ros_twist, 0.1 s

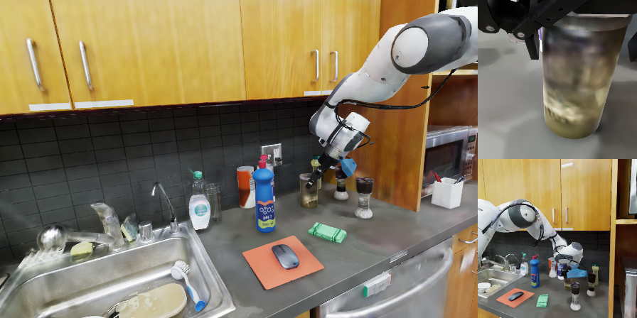R 746 -71 96, 46 31 -83, 56 -83 0, 87. Camera -21 575 441, 90 -38 -21, -40 -91 -8

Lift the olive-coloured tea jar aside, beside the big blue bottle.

twist: {linear: {x: 0.000, y: 0.000, z: 0.000}, angular: {x: 0.00, y: 0.00, z: 0.00}}
gripper: {position: 0.087}
